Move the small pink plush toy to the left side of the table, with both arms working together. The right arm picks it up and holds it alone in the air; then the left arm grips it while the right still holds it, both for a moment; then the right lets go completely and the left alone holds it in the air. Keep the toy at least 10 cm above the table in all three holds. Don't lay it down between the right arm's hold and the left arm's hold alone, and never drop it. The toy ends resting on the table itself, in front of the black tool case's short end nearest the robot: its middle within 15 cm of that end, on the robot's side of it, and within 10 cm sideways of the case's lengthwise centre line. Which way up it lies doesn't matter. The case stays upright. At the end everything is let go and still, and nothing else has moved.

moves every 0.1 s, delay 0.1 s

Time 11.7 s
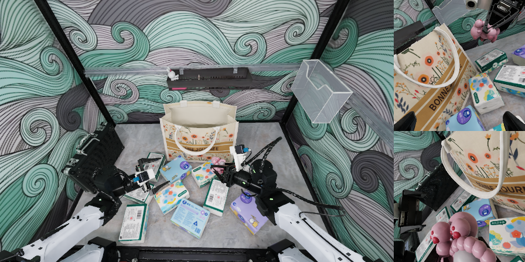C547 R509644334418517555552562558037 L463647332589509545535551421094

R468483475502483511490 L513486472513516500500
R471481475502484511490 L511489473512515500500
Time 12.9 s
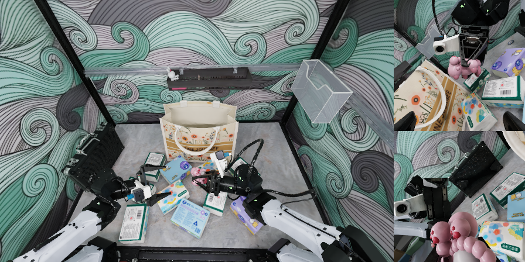C547 R491642322404506526522572566037 L469641318598502521514567427094

R492490487502494504490 L503496488504506500500
R495489490503495504490 L503497490503505500500
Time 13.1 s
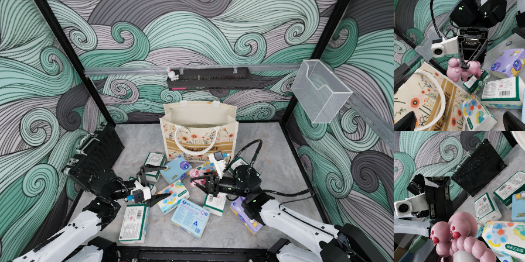C547 R490642320403505524520573566037 L469641317598502519513568428094

R497489492503497504490 L502498492502504500500
R497489493504497504490 L502498494
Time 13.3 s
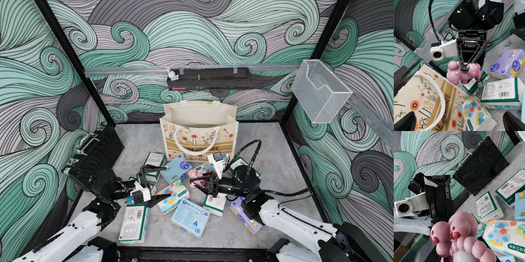C547 R489642320403504522518573566037 L469641316598501518512569429094

R498489494504498503490 L502498495
R498491494503498503490 L502498495
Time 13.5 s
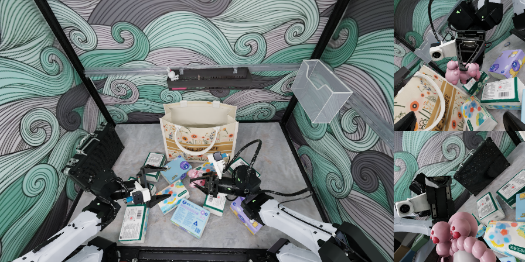C547 R489642320403504522518573566037 L469641316598501518512570429094

R498491494503498503490 L502498495
R498491494503498502490 L501498496
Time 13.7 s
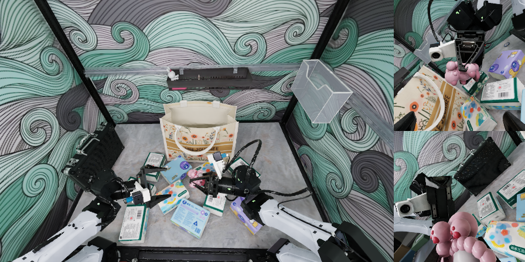C547 R489642319402503522517573566037 L469640316599501517511570429094

R499493496502499502490 L500499497
R500495498
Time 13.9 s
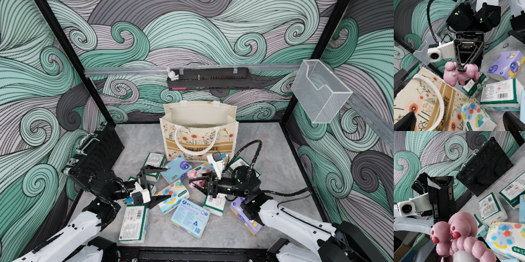C547 R488641319402502521516572567037 L469640315599501516511570429094

R501496499
R501498499
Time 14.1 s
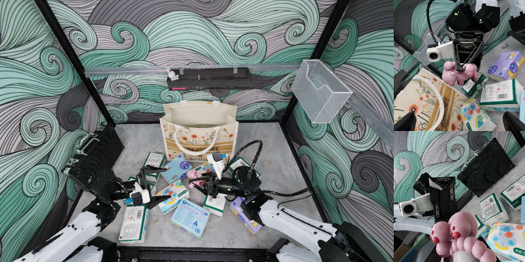C547 R488640318402501520515572568037 L469640315599501515510570430094

hold
hold
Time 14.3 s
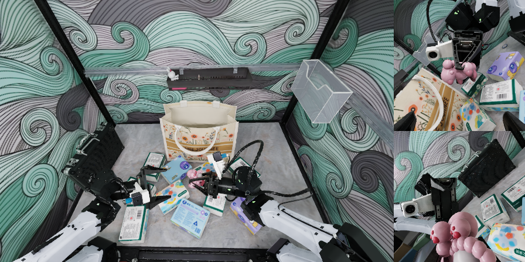C547 R488639318402500520515572568037 L469640315599501515510570429094

hold
hold
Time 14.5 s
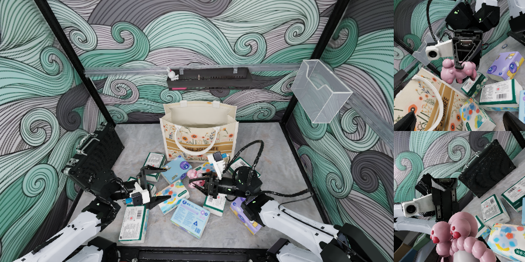C547 R489639318402500520514572568037 L469640315599501515510570429094

L509498502
L519497503
L532495506
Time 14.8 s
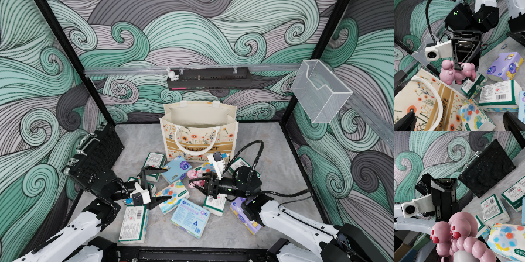C547 R489639318402500520514572568037 L471640314599501513509570429094

L538490512501496499500
L535487516503494498500
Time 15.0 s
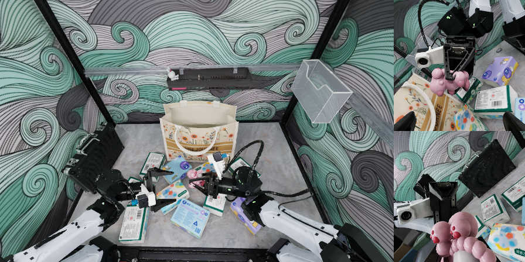C547 R489639318402500520514572568037 L477641312600503509505569427094

L532489518503493498500
L527487518504493497500
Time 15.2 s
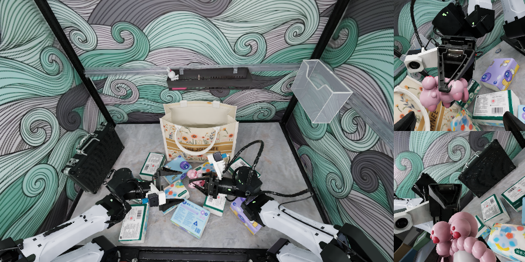C547 R489639318402500520514572568037 L483642313599504510504568427094

L525488517503494497500
L521489516503494497500
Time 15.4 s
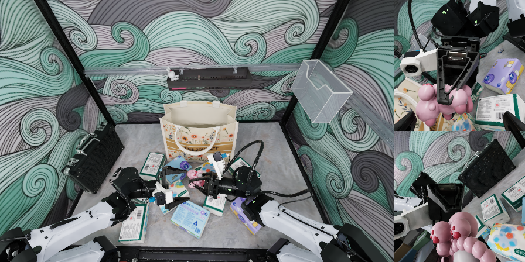C547 R489640318402501520515572568037 L488642314599505511505568427094

L518490513503495497500
L512491510502496497500
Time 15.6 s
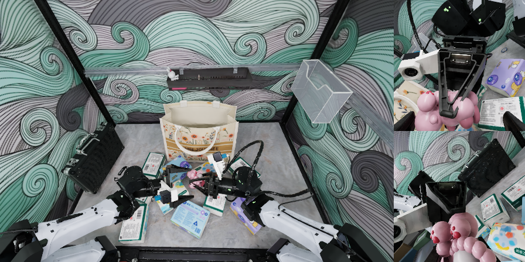C547 R489640318402501520515572568037 L491642315599505512506569428094

L510490510502496497500
L510490509502497497500
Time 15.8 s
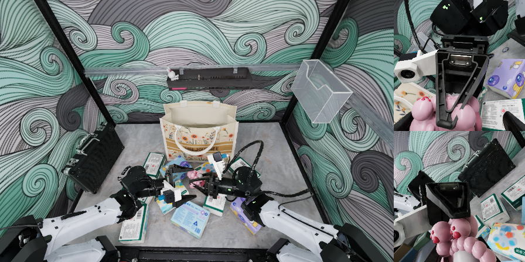C547 R489640318402501520515572568037 L493642316599505513506569428094

L511489509502497497500
L511490509502497497500
